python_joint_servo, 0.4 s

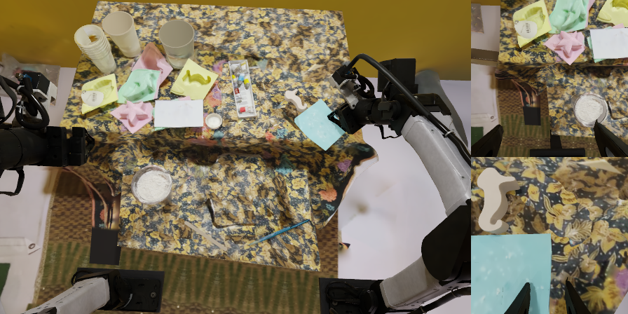R joints 4 108 88 -43 -19 -30, 454 -225 140, 42 36 -83, 63 -78 -2, 33. L joints 13 78 99 -84 7 11, 280 352 307, 46 -2 -89, -1 -100 1, 92. Camera 74 23 816, 35 1 -94, 4 -100 0
right.servo_j([0.067, 1.877, 1.533, -0.745, -0.328, -0.528])
right.gripper.move(0.033)
left.servo_j([0.222, 1.368, 1.723, -1.466, 0.127, 0.200])
left.gripper.move(0.092)

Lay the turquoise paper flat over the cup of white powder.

right.servo_j([0.066, 1.878, 1.519, -0.731, -0.320, -0.526])
right.gripper.move(0.000)
